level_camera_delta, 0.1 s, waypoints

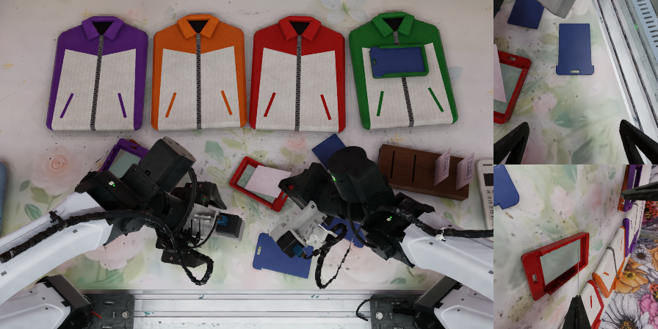R 58 805 218, -68 63 37, -54 -77 33, 0. L -67 797 132, 58 80 -14, -23 -1 -97, 89. Camera 872, -1 95 30, 100 1 0

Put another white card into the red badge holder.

R493488505504501504499 L501500500500500500501
